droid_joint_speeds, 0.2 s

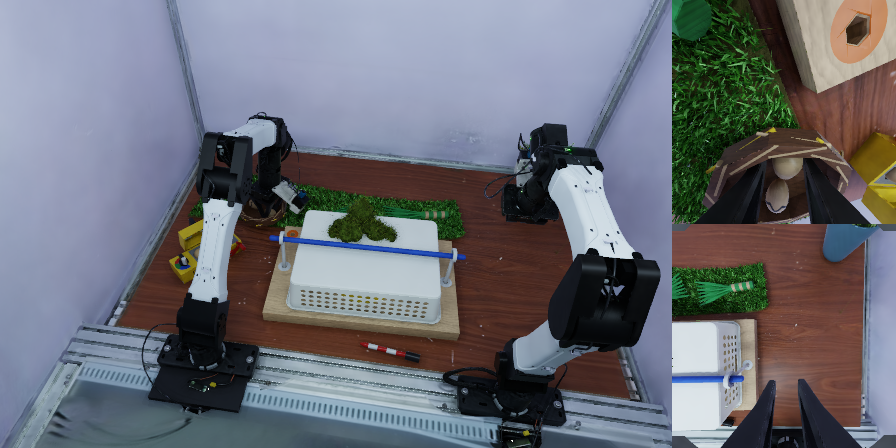R joints 2 74 76 -66 0 2, 292 -294 225, 43 0 -90, 0 -100 0, 26. L joints -4 137 116 -77 -3 107, 425 283 34, -14 6 -99, -92 36 15, 40. Camera -440 -13 882, 70 9 -71, 15 -99 1

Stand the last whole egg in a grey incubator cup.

[0.00, 0.00, 0.00, 0.00, 0.00, 0.00, 0.72, 0.00, 0.02, 0.03, -0.02, 0.00, 0.00, 0.56]
